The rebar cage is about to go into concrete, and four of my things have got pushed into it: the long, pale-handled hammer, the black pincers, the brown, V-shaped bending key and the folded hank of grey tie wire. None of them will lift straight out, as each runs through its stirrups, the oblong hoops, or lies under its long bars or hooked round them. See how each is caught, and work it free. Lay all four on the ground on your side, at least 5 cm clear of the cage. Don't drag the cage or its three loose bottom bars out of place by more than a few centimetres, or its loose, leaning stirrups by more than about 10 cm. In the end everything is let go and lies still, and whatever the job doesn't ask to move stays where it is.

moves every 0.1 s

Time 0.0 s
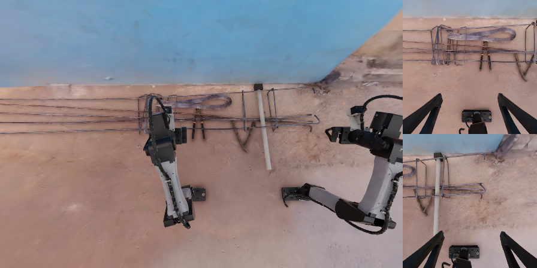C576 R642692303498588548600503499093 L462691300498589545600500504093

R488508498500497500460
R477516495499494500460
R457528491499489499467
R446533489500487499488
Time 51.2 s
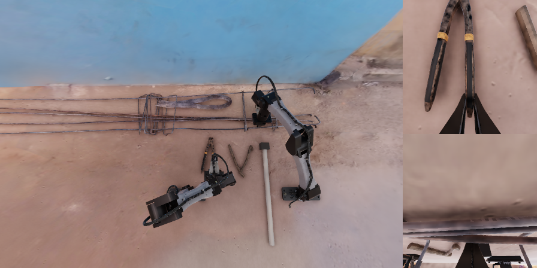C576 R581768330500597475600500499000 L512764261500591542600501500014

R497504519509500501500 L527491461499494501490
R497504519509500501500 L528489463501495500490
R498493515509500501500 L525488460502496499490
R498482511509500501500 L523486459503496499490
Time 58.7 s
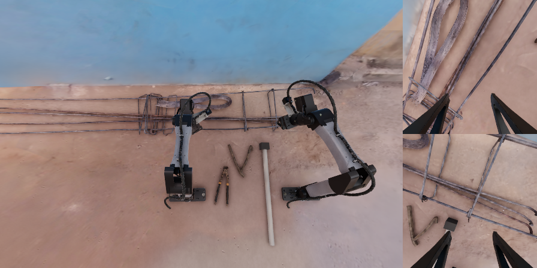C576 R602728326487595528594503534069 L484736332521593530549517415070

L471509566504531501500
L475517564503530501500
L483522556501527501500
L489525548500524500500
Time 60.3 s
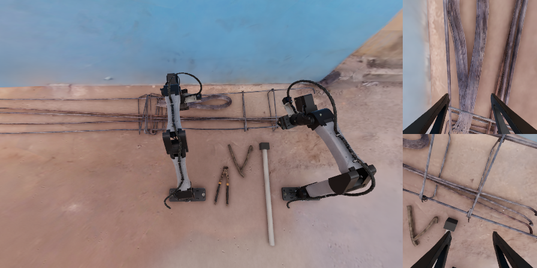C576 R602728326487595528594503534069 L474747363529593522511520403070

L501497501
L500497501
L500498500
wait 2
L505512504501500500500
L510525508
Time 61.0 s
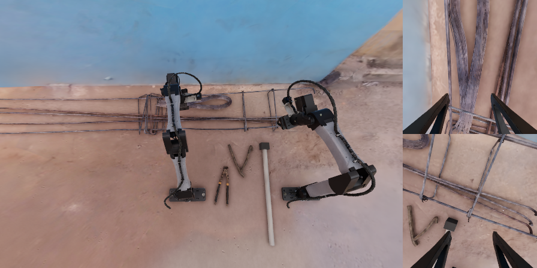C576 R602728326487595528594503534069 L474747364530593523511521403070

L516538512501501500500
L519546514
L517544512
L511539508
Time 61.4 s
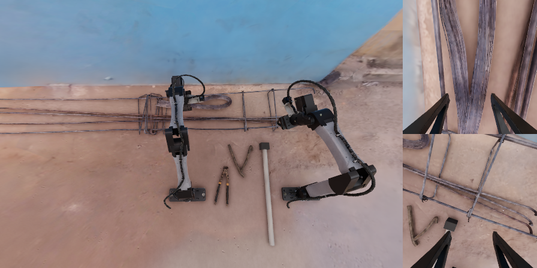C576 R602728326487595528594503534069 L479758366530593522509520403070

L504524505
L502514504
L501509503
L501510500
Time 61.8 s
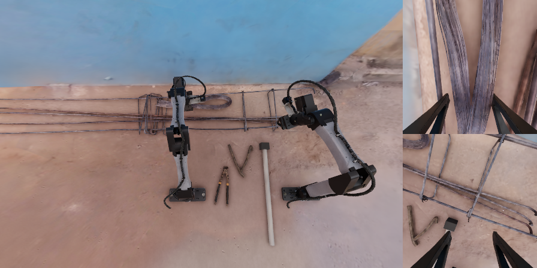C576 R602728326487595528594503534069 L480760368530592524509522403070

L501510499
L501510498
L501509498
L500507499
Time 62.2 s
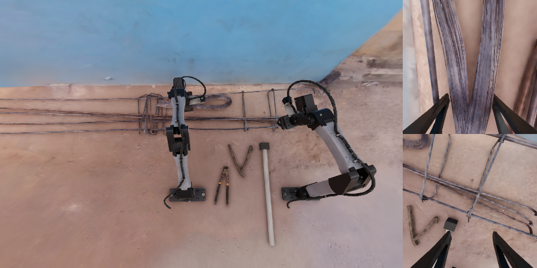C576 R602728326487595528594503534069 L480762367530592524510521403070

L499504500
L499502500
hold
hold
hold
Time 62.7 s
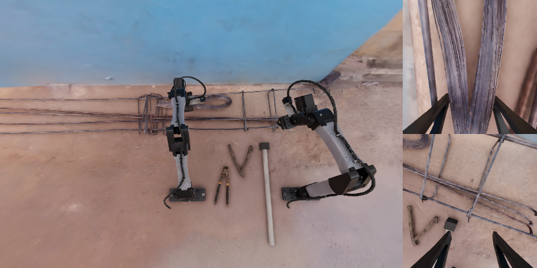C576 R602728326487595528594503534069 L480762368530592524511521403070

L499500499500500501460
L499500499500500501460
L499500499500500501460
L499499499500500501460
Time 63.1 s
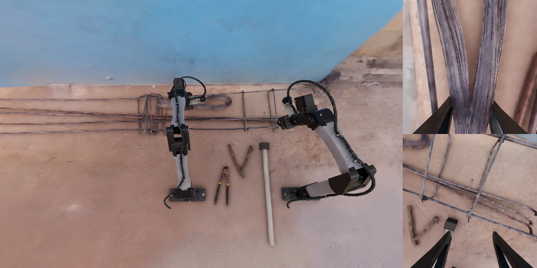C576 R602728326487595528594503534069 L480763368530592524511522403052

L499499499500500501460
L499499499500500500460
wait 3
L501498499
L500498500
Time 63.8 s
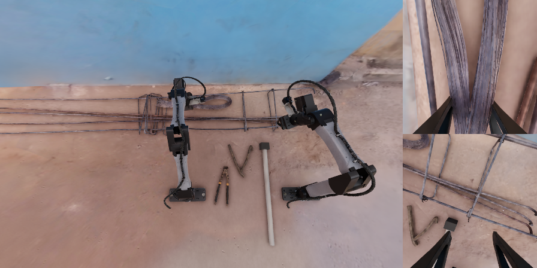C576 R602728326487595528594503534069 L480763368530592524511522403052

L500498500
L500497500
L500497500
L500497500
L500497500
L501497500
L500497500
L500497500
L500497500
L501498500
L501498500
L500497500
L500498500
L500498500
L500498500
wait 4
L501495500500500497490
L502491500500500494490
L507488499500500491490
L511484499501500489490
L519484499501500487490
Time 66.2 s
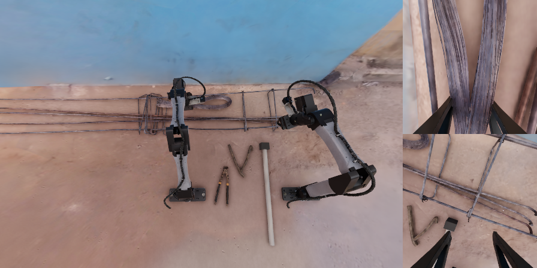C576 R602728326487595528594503534069 L480762367531592524511522403051

L526484499501500486490
L534485499502500486490
L539485500502499485490
L545485502502500484490
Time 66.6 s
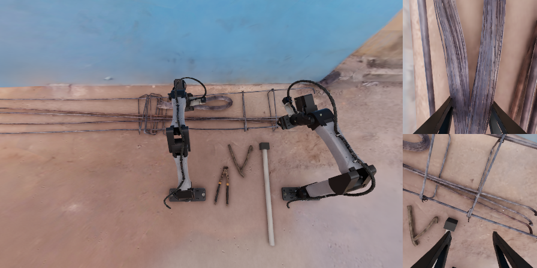C576 R602728326487595528594503534069 L482762365533592523512521403051

L548485505503500484490
L540485507504500485490
L532485507504500486490
L525484508504500486490
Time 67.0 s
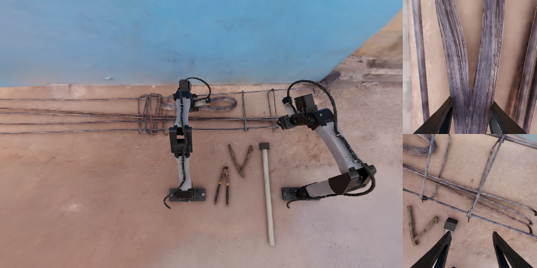C576 R602728326487595528594503534069 L488762364535591522512519403051

L520484509505500487490
L520484509505500487490
L519484509505500487490
L519485508504501488490
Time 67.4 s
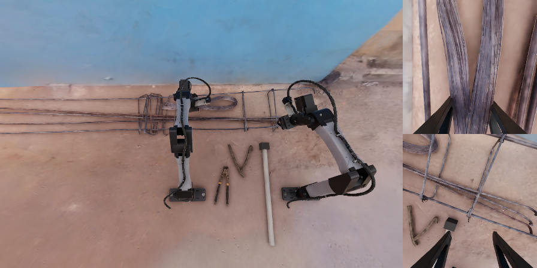C576 R602728326487595528594503534069 L489761365537590523514519403051

L517486507504501489490
L515487505503502491490
L512489504503502493490
L508491503503502496490
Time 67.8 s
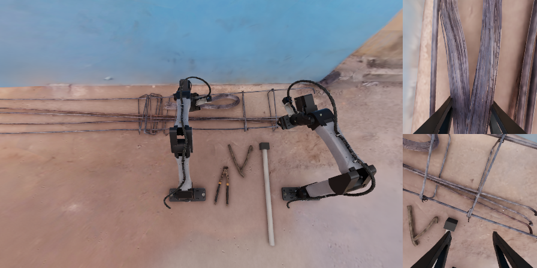C576 R602728326487595528594503534069 L493760366543587524516519403051

L504494503502502498490
L501495504
L500495504
L499496504
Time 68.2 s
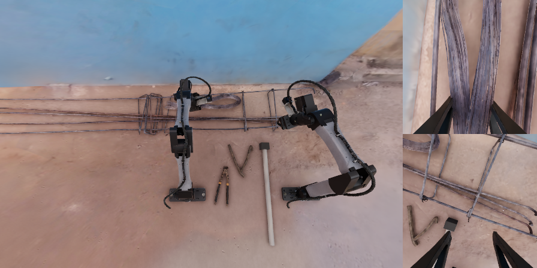C576 R602728326487595528594503534069 L494759365545586524515519403051

L498496504
L498497504
L497498504
L497500504
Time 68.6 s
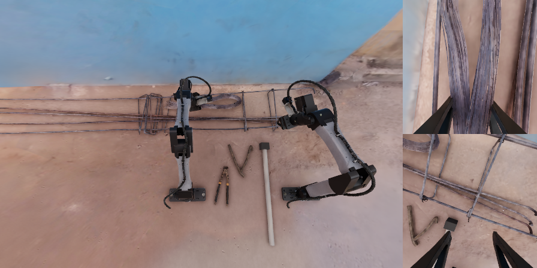C576 R602728326487595528594503534069 L494758365546586523514519403051

L497500504
L497501504
L497501503
L497501503
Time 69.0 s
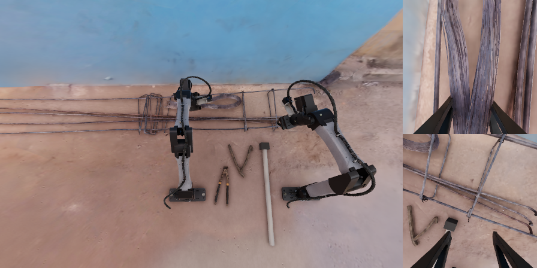C576 R602728326487595528594503534069 L494758366546586524514520403051

L497501503
L506502501
L515502500501499501490
L523502499502498500490
L529503497
L530503494
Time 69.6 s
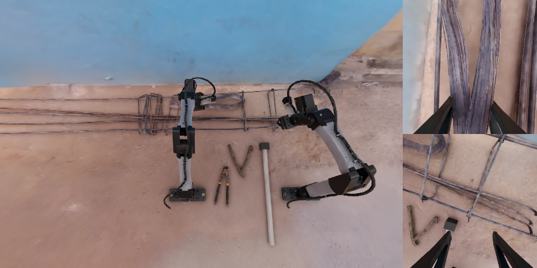C576 R602728326487595528594503534069 L501758366547584526513523403051

L530503492499497500490
L529506491497497501490
L530509490495497502490
L530511489495497503490
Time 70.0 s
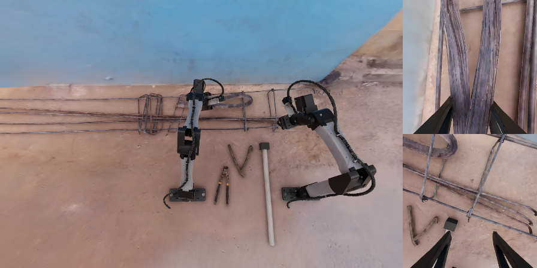C576 R602728326487595528594503534069 L512757367548583528513525404051

L530512489495497503490
L528510489495496505490
L524508491496496507490
L513501494497497513490
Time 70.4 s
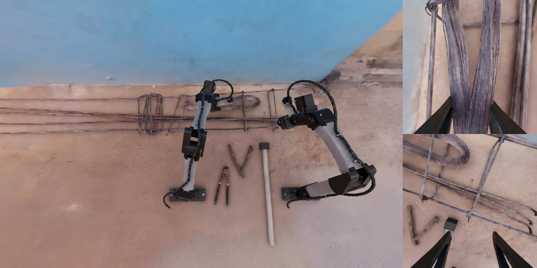C576 R602728326487595528594503534069 L523757364547585526513522403051

L503494497499497519490
L495490498499497522490
L495491498500497522490
L496498499500498516490
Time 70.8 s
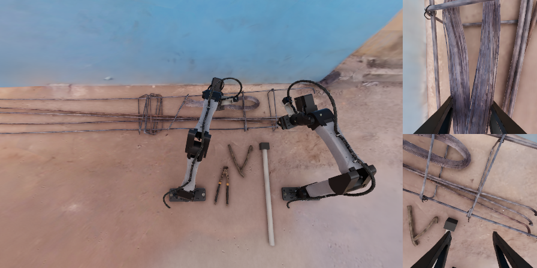C576 R602728326487595528594503534069 L524751363533591526511523403051

L495503500500498512490
L495506501501499509490
L495506501501499508490
L495506501501499508490
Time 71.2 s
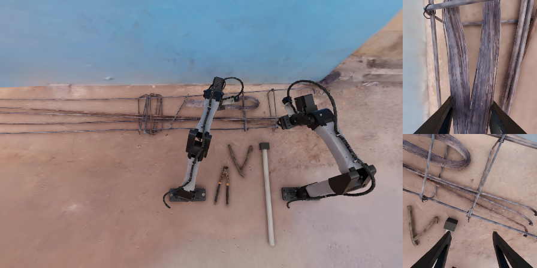C576 R602728326487595528594503534069 L525751363531592525511523403051

L495506501501499508490
L495506501501499508490
L495505501501500506490
L495505501500500505490
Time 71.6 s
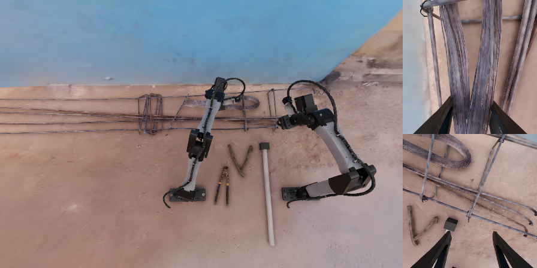C576 R602728326487595528594503534069 L525751363526593527510525404051

L495504501500500503490
L495504501
L495504500
L495504500
L489504500
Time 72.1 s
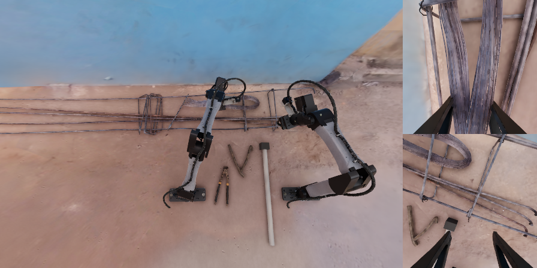C576 R602728326487595528594503534069 L525751363525593527510525404051

L483504499
L479505498
L475505498
L473501497
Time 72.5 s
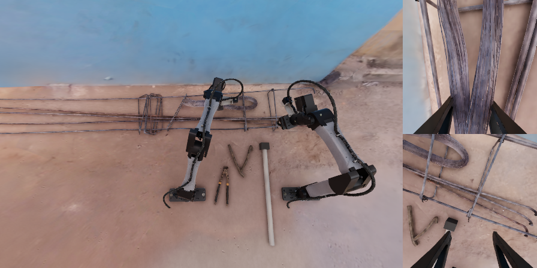C576 R602728326487595528594503534069 L521753364524593527508526404051

L473497494
L474497491498499497490
L475496490498499496490
L476497490498500495490
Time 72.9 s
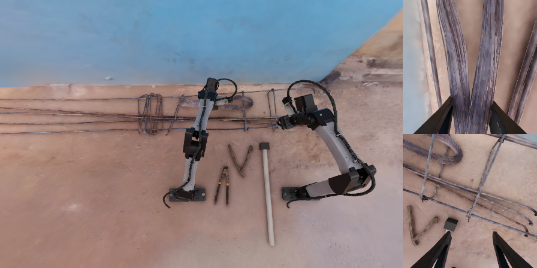C576 R602728326487595528594503534069 L514755365524593528509527404051

L477498490498500494490
L479498490498500492490
L479499489498500492490
L479499489498500492490
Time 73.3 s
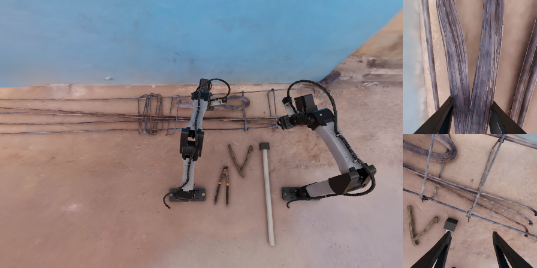C576 R602728326487595528594503534069 L508757365529592528510526404051

L479498490498500493490
L485496490499500494490
L491494490499501495490
L496494489498501496490
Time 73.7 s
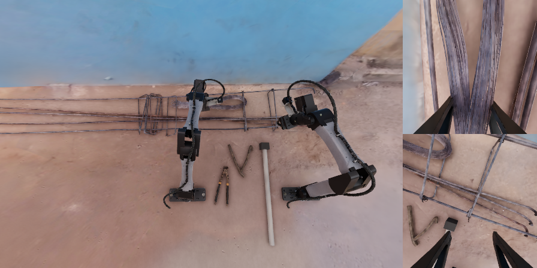C576 R602728326487595528594503534069 L504758365531591528511526404051

L499494489498501496490
L499494489498501496490
L499494489498501496490
L500494490497500496490
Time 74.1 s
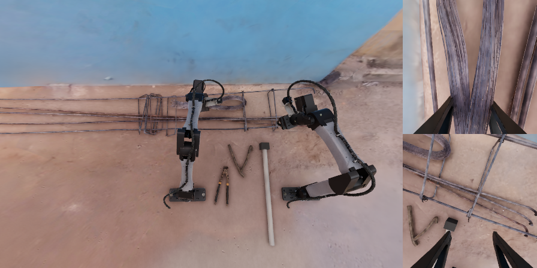C576 R602728326487595528594503534069 L503757364531591528511526404051

L501495492498500497490
L504496494498500497490
L505496495498500497490
L505497498
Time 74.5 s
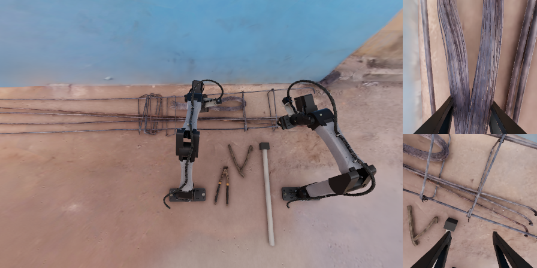C576 R602728326487595528594503534069 L502757362533591526511524404051

L504498500
L503498501
L502498502
L502498502
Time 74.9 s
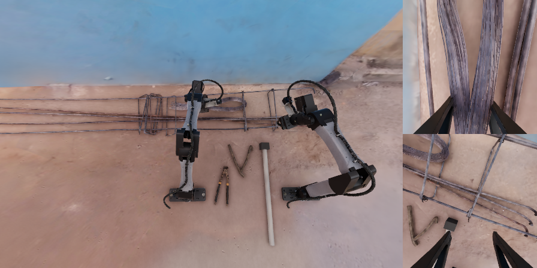C576 R602728326487595528594503534069 L503757362534591525511523403051

L501498503
L501498503
L500498503
L500499503
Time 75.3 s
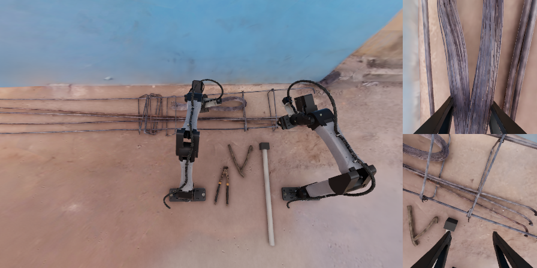C576 R602728326487595528594503534069 L503756362534590526512523403051

L500499502
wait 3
L503505501501500499490
L506508501501500497490
L513510502501500496490
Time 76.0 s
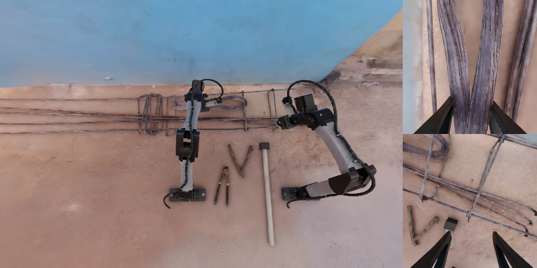C576 R602728326487595528594503534069 L503756363535590527512524404051

L518512500500500496490
L525513498499500497490
L529514496498501498490
L531515496497500498490
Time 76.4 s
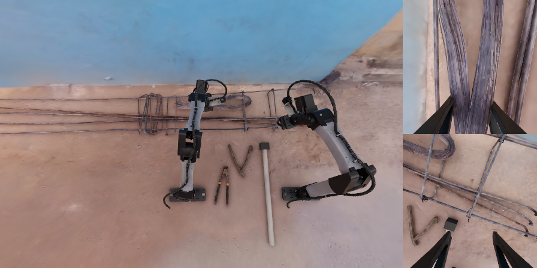C576 R602728326487595528594503534069 L510755364538588528512526404051

L529516497497500499490
L524516499
L521516502
L513516504
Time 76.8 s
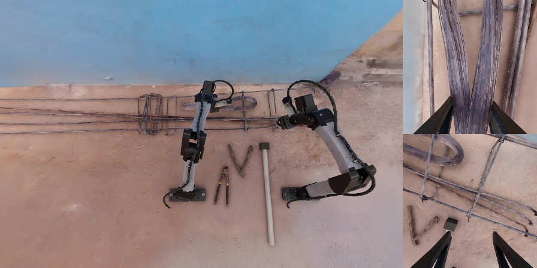C576 R602728326487595528594503534069 L518755362539588527512524404051

L508516505
L504516505
L502516505
L502516505
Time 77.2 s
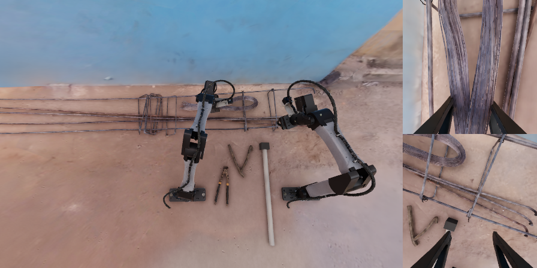C576 R602728326487595528594503534069 L519755362539588527512524404051

L502516505
L501515504
L500513501
L498508500
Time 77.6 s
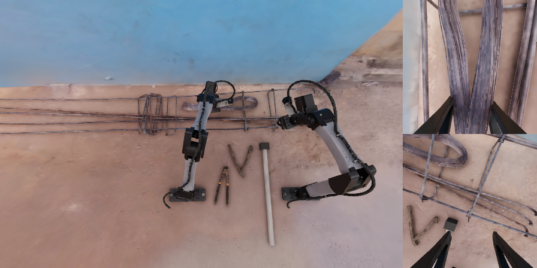C576 R602728326487595528594503534069 L520758363539588526513523404051

L498502500
L498500500
L498500499
L498500499
L498500499
